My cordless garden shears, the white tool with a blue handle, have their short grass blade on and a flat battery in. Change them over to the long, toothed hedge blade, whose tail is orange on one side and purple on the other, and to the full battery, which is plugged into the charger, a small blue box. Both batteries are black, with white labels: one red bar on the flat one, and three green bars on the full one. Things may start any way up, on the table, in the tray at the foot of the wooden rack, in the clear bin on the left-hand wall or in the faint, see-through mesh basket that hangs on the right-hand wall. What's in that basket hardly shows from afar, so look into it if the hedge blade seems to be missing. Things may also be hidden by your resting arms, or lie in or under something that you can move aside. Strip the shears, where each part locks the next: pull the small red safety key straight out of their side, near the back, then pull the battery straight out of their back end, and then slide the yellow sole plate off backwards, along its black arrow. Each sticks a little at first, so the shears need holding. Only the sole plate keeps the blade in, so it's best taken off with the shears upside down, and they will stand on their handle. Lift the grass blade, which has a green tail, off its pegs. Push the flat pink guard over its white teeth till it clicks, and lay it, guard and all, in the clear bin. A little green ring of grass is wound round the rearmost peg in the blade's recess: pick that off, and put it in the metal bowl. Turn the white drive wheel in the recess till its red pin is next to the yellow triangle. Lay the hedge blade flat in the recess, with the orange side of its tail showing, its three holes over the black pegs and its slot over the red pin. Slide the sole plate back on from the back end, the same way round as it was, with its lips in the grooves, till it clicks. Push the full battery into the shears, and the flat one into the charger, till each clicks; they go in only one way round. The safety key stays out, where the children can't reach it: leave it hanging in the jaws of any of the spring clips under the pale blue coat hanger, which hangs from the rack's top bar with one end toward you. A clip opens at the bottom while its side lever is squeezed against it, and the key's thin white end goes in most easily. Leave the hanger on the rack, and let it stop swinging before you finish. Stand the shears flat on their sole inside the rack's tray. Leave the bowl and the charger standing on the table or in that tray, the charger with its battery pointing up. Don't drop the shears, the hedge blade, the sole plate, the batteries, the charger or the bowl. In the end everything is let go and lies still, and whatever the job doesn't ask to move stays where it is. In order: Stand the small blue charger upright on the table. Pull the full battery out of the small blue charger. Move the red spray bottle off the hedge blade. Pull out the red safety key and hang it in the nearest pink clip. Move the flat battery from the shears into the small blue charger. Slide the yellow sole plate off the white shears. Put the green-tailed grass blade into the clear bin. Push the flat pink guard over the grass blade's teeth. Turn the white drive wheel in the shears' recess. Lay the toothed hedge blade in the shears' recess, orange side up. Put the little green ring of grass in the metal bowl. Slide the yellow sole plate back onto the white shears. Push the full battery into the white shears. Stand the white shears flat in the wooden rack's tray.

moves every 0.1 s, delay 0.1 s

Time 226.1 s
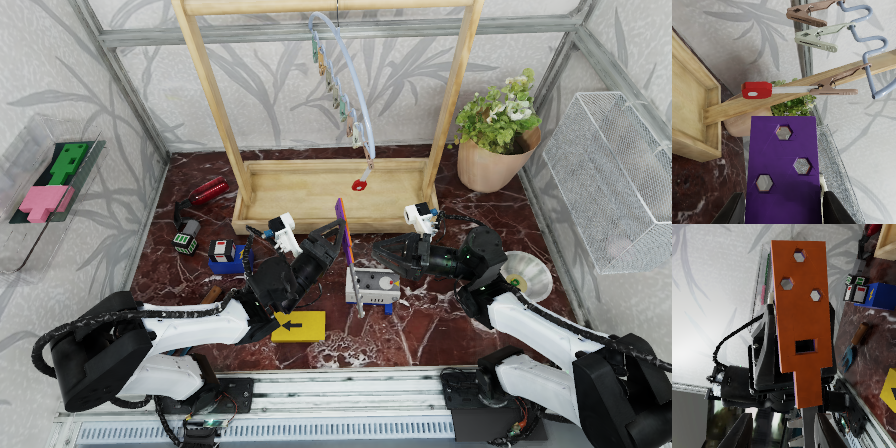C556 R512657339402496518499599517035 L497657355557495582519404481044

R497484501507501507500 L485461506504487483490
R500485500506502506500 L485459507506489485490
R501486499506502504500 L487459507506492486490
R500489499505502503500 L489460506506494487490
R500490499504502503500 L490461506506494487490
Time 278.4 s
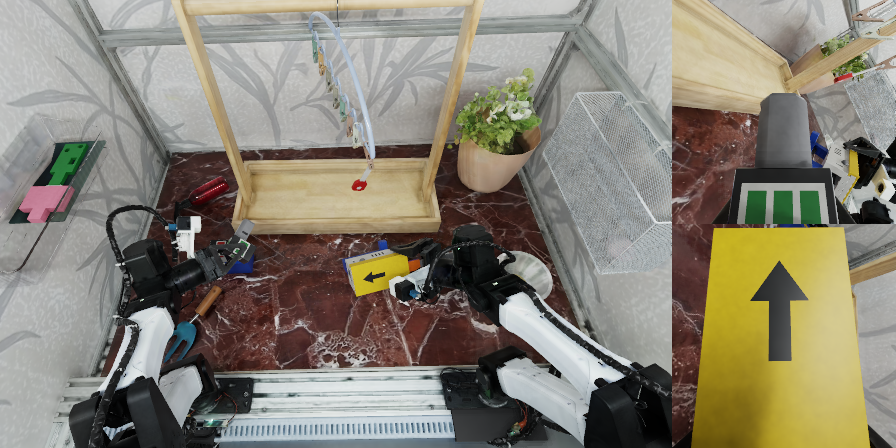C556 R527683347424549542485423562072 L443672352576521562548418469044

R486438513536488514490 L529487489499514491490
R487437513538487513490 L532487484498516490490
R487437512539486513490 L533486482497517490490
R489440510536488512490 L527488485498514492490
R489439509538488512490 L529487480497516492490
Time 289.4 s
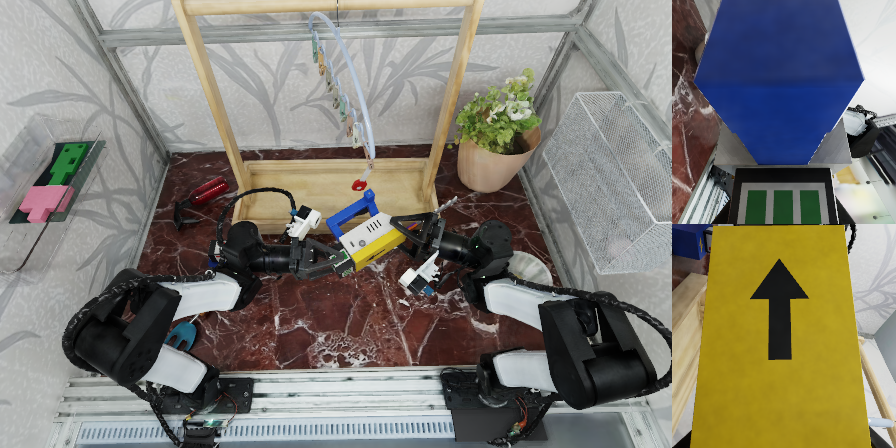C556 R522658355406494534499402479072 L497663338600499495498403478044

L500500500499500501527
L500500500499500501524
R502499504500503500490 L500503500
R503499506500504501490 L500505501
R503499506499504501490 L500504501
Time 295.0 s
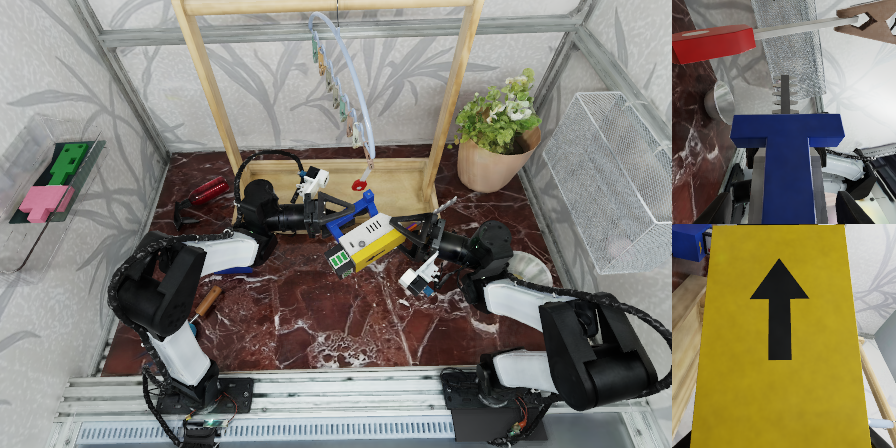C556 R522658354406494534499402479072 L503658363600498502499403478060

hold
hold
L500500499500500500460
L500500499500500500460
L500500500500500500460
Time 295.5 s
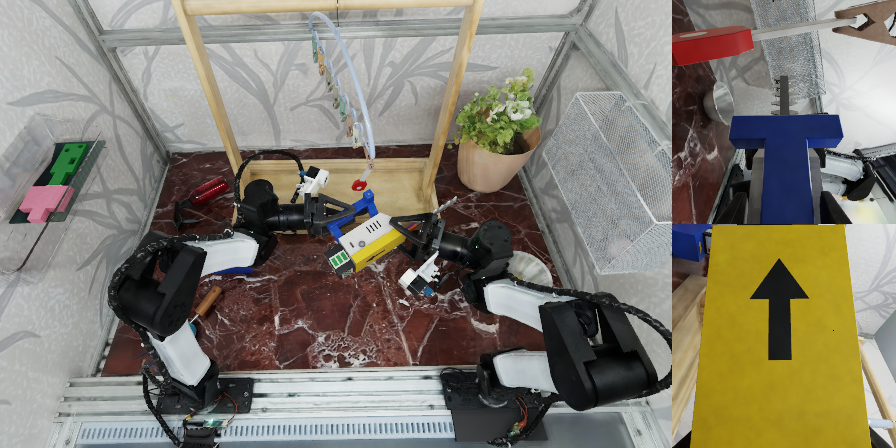C556 R522658354406494534499402479072 L503658363600498502498403477034

L500501500500500501474
L500501500500500501474
L500501500500500500474
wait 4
R500500500501500500521
R500500500501500500521
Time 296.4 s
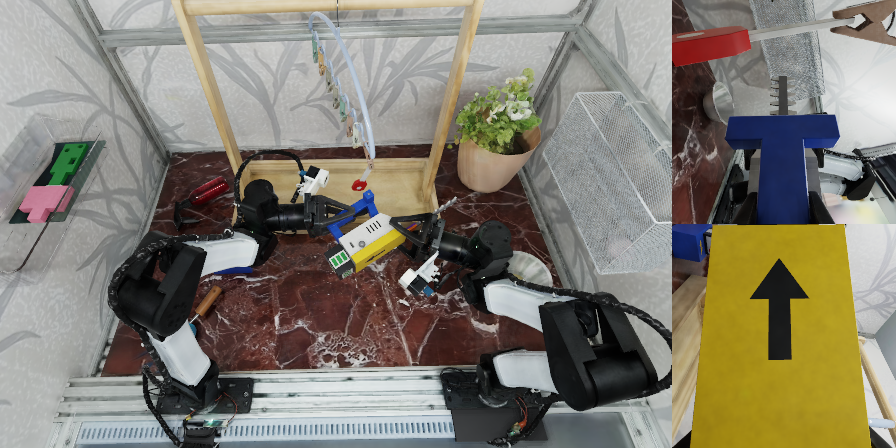C556 R522658354406494534499402479073 L503658363600498502498403477026

R500500500501500500519
R500504501 L499498499
R500504501 L499497499
R500504501 L499497499
R499504500 L499497499
R499503500 L499497499
R500503501 L499497499
R514505496 L499498499
R526506491499500498500 L499498499
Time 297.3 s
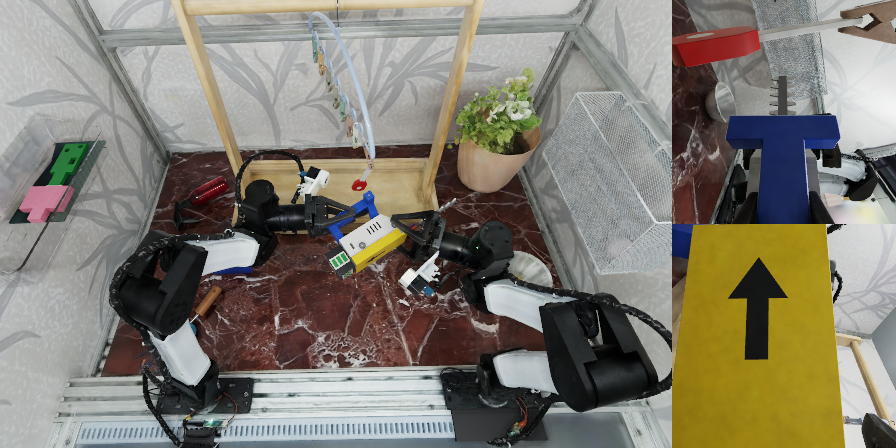C556 R522657354406493533500403478092 L504658363600498502499403477026

R533507486 L499498499
R521507486497498499500 L499497500
R512513482492498497500 L499494501
R510517482489499496500 L499492501
R512517482488501496500 L499492501
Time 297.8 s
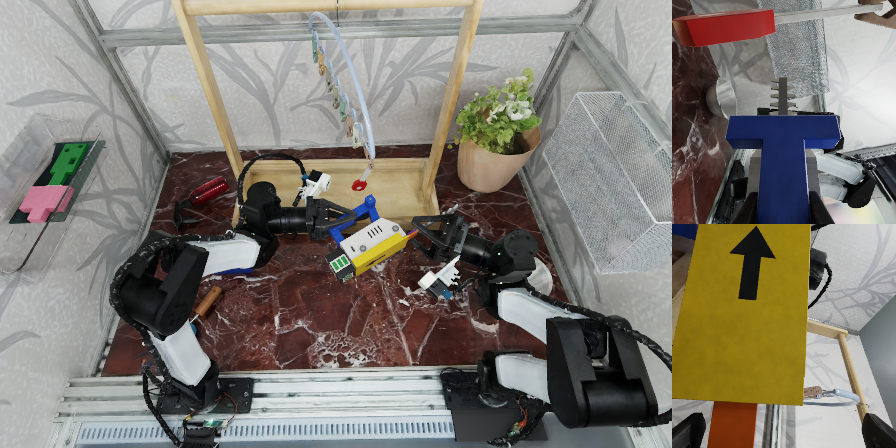C556 R533654351408491537497405469093 L504660361600499500499402479026

R509520489488501497500 L499494504502498499490
R507522493487501497500 L498496507501496500490
R506522493487501498500 L498497507500496500490
R507522492487501498500 L499496504
R506523492486500498500 L501494499
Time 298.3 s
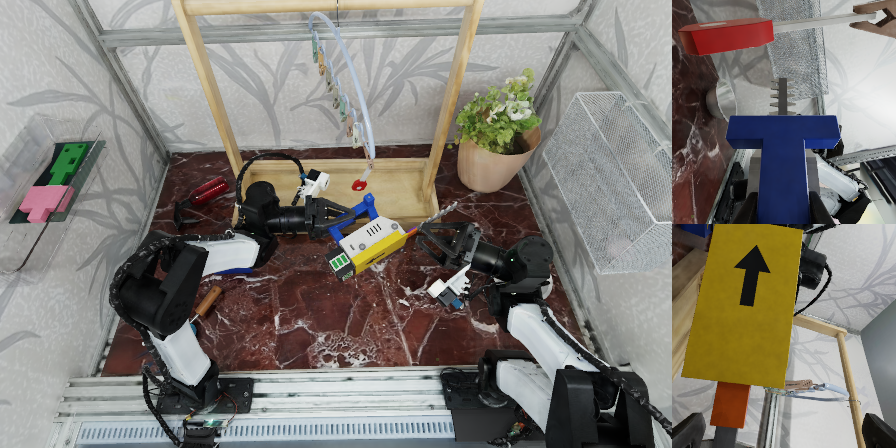C556 R536652347409494541492406467093 L503660363600499502499402480026

R506526493484500498500 L502494496503502499490
R506526493484500499500 L502494495503502499490
R505524494485500499500 L502493495503502499490
R502523495485499500500 L502494496503502499490
R500522497485498501500 L501494496503502499490
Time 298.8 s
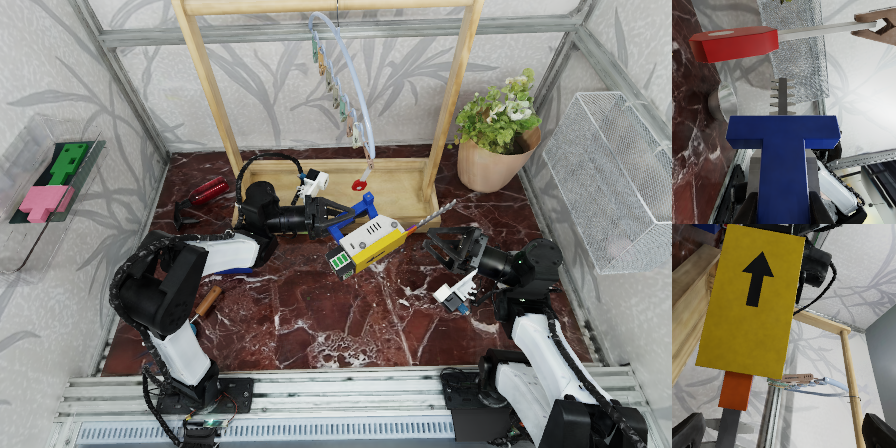C556 R539653345410497544488406468093 L503660363600499503500402480026

R499520498486498501500 L501494497
R499519498487498501500 L500494498
R500518498488499501500 L500495499
R500516499489499502500 L500496500
R500513499491499502500 L500498500
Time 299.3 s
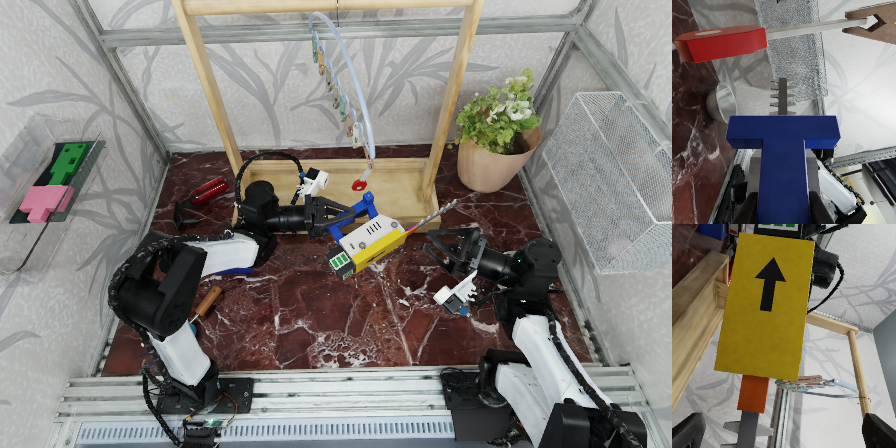C556 R539656345410499544488405473093 L503659363600499503499402478026

R499510499492499501500
R499506499495500501500
R500504499496500501500
hold
hold
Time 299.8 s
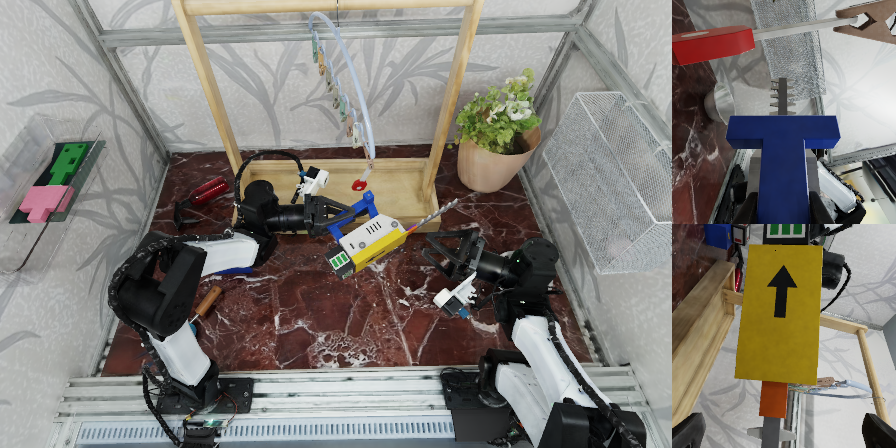C556 R539658344410501543489403479093 L503658363600498502498403477026

hold
hold
L486504496503498503490
L472507492506496506490
L460511488509495509490
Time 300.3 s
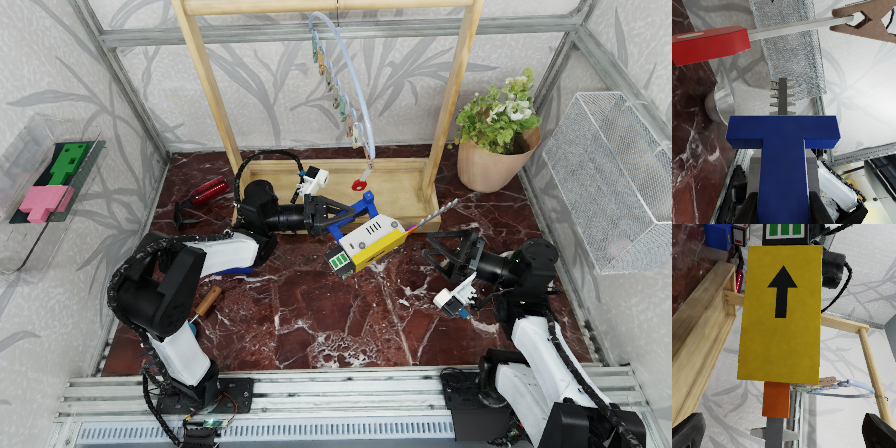C556 R539659344410501543489403481093 L502657362600498503499403474026

L464516489506496508490
L466524489505496510490
L465532487504497512490
L460534485504497513490
L457531488507497515490
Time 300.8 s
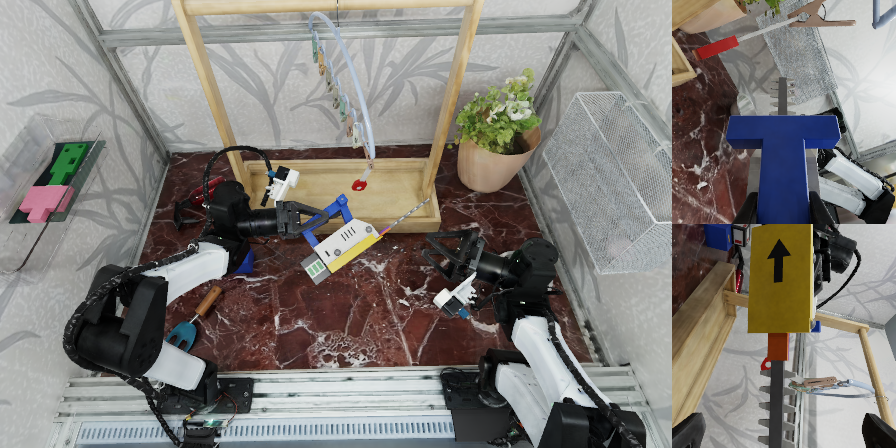C556 R539659344410501543489402481093 L488656360599505512510410458026

L458530491509498517490
L465531497509499519490
L472527502510501520490
L481520510512502520490
L486518515512502520490
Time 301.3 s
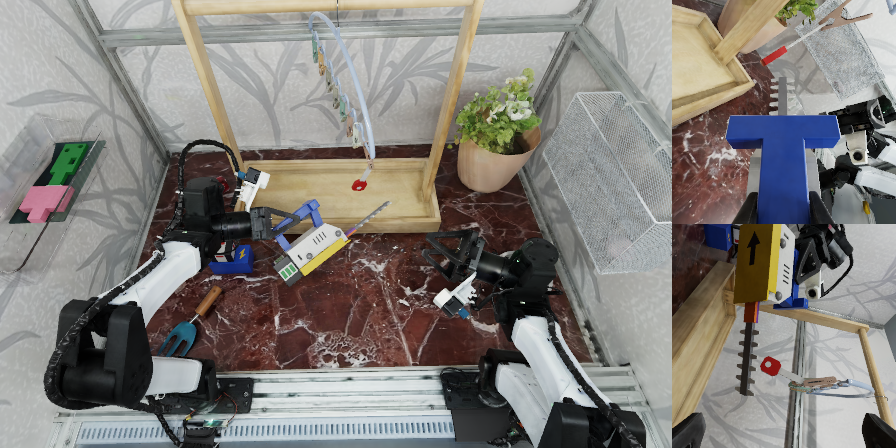C556 R539659344410501543489403480093 L473660363594523526534426442026

L493519521510503520490
L497521525509502520490
L501519530509502520490
L505516533510503520490
L508513536511504519490
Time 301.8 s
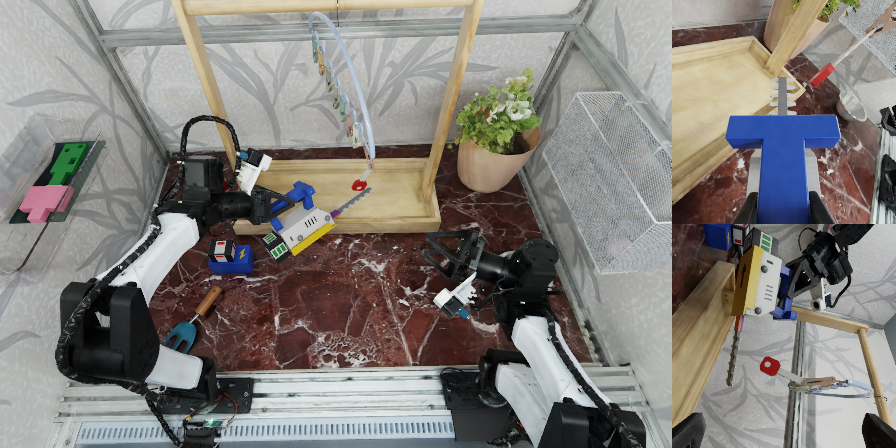C556 R539658344410501543489403480093 L469661376584541537554452430026

L509512537511504519490
L506513525507504514490
L506514525507505513490
L508515528508507513490
L509514527508508511490
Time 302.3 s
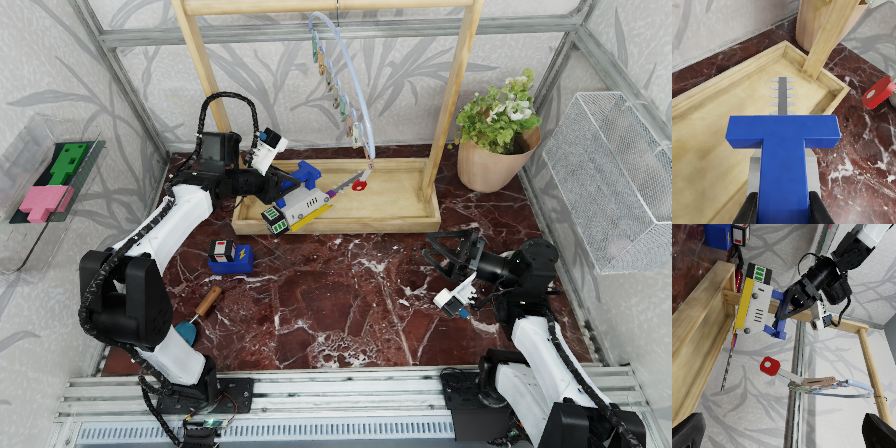C556 R539658344410501543489403480093 L471661390574551544561476425026

L512515531509511510490
L513516532509514509490
L514515531509515507490
L515520529508520504490
L516525526505525501490
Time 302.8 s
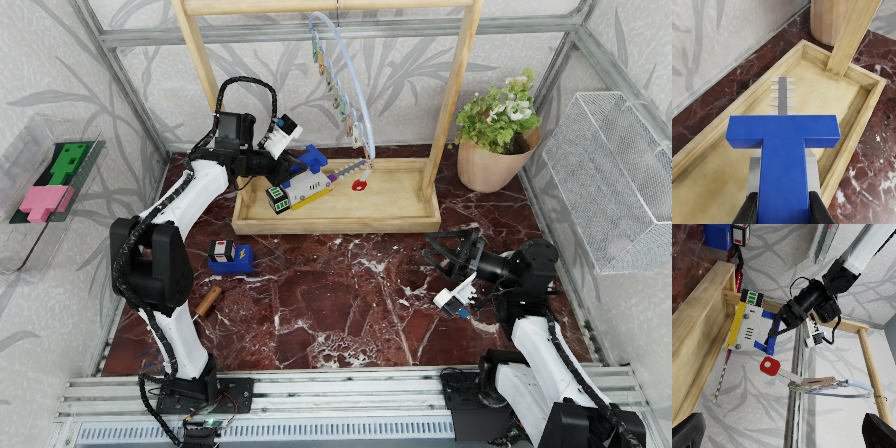C556 R539658344410501543489403480093 L474664406571555545557494418026

L518531520503526499490
L517533511501525497490
L512532499498522496490
L509523494497518495490
L507517491498514494490
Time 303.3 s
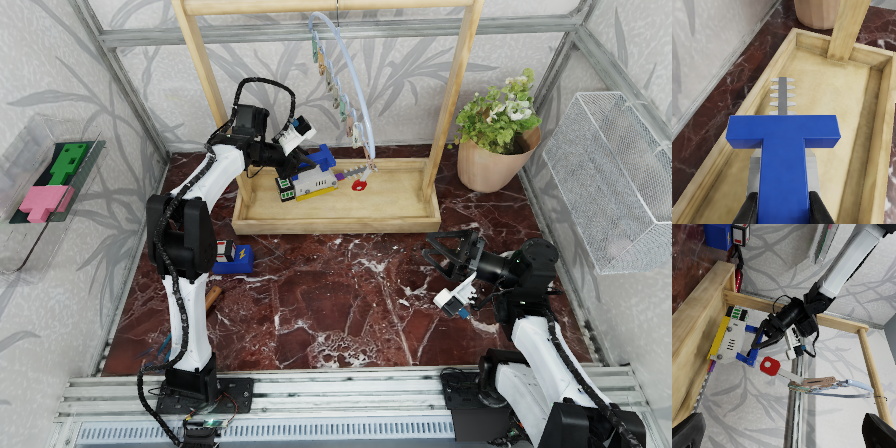C556 R539658344410501543489403480093 L479675417576556533539502408026

L506514489498511494490
L506514489497510493490
L505517489497509493490
L505520489496508494490
L504524489495508494490
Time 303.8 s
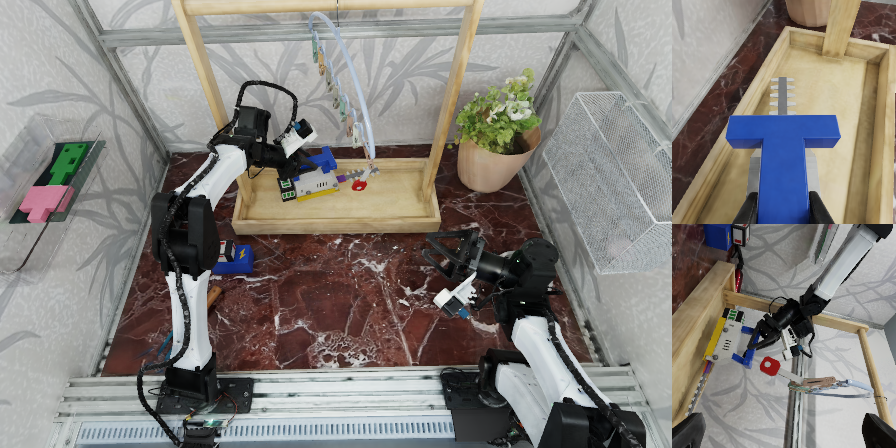C556 R539658344410501543489403480093 L479677417578555531535504406026

L504524489495508494490
L504523490495508494490
L504521490495507494490
L504518489495507494490
L504516488495507494490
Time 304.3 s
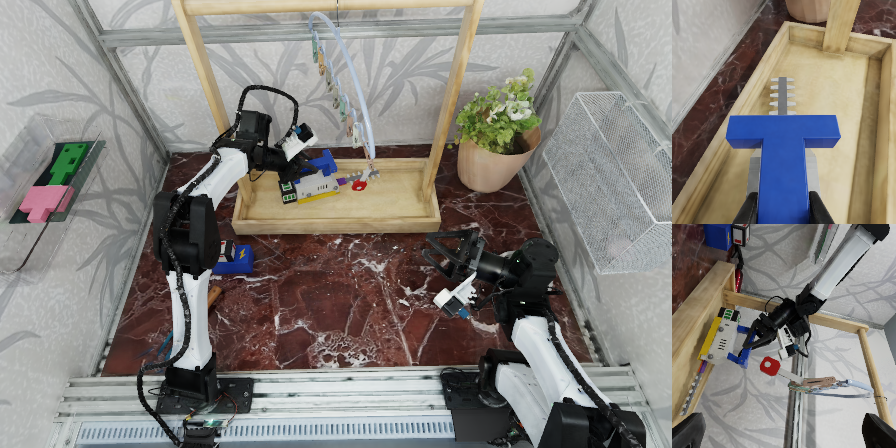C556 R539658344410501543489403480093 L479680417578555530534504406026

L503515489495507494490
L504514489495507494490
L503514488495507494490
L503513489495507495490
L504509490495506496490
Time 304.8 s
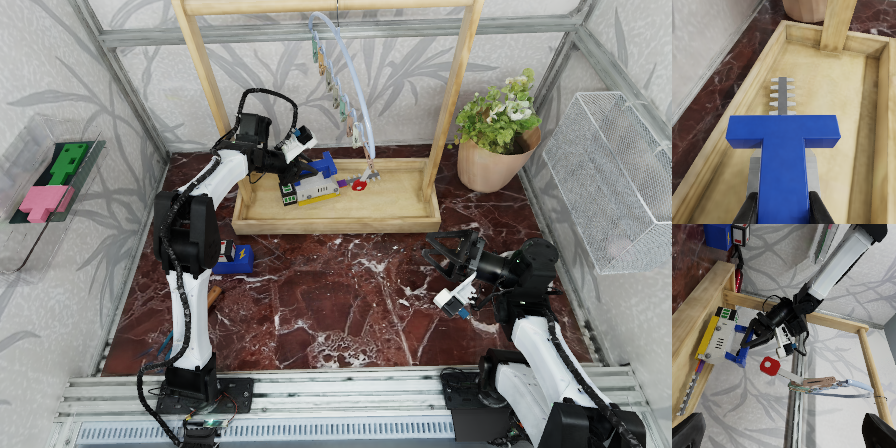C556 R539658344410501543489403480093 L479682417579554529533502405026

L504503492497505496490
L504496493498503497490
L503493495499502498490
L501494497
L500495498
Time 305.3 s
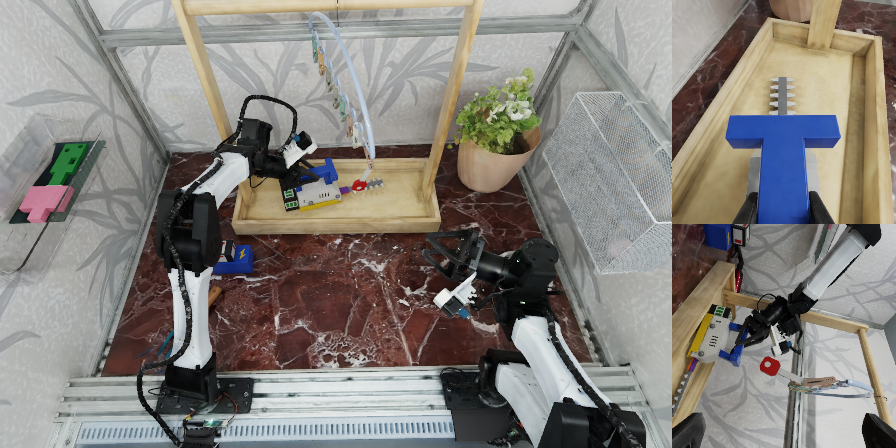C556 R539658344410501543489403480093 L480685415582552523528498404026

L500495499
L500495501
L500495501
L500494501
L500494502
L500494502
L501494502
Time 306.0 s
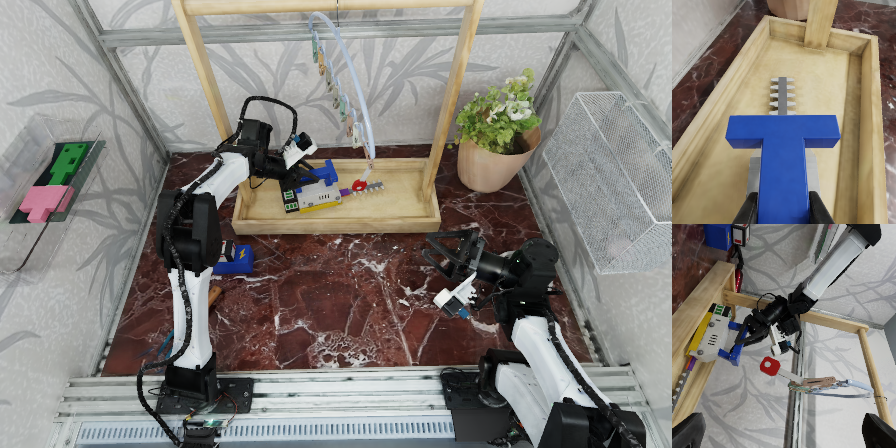C556 R539658344410501543489403480093 L480685414582553522528497404026

L500495502
L500496501
L500497501
L500497501
L500498501
L500498500
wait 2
L500503500
L500506501
L500507501
L500510501
L500513500
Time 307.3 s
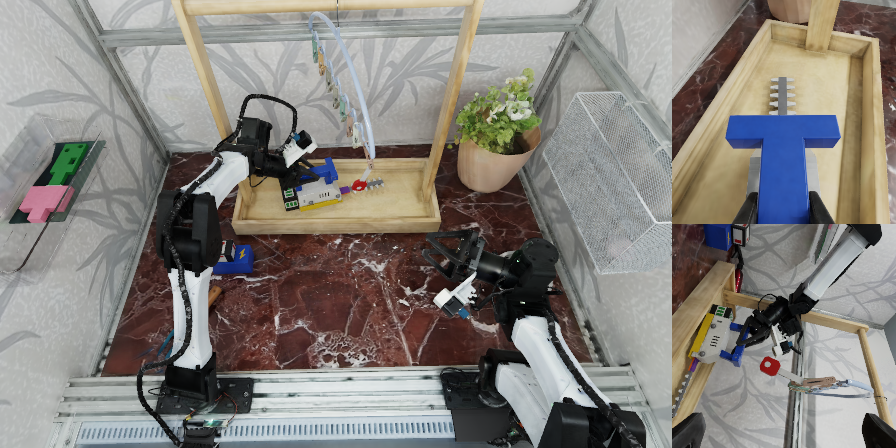C556 R539658344410501543489403480093 L480684415582552523528498404026

L500514499
L500517499
L500518498
L500517498
L500517498
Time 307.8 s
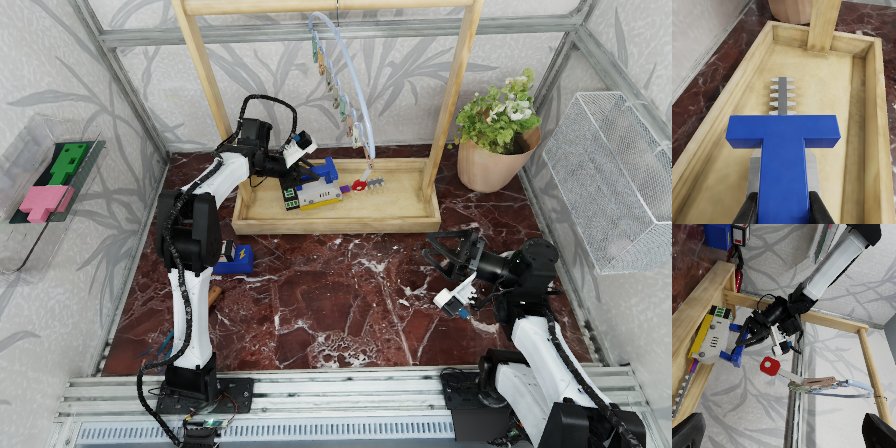C556 R539658344410501543489403480093 L480684415582552524528500404026

L500516498
L500515498
L500515498
L500515498
L500514498
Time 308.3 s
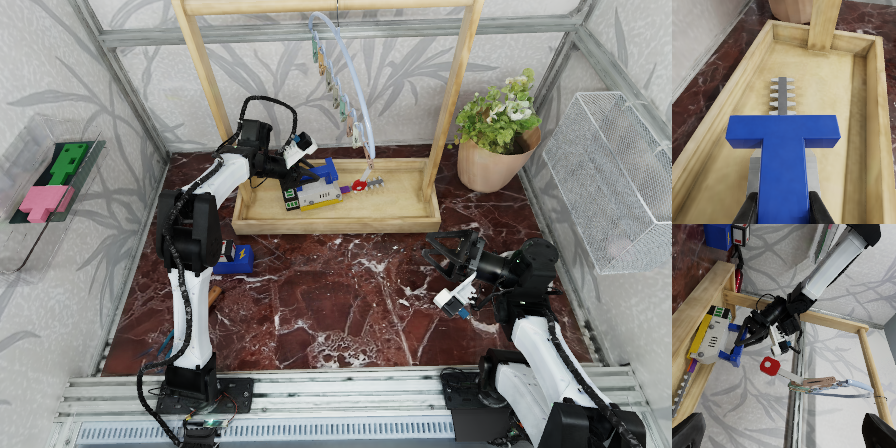C556 R539658344410501543489403480093 L480685415582552524528500404026

L500511499
L500508500
L500506501
L500506501
L500506500
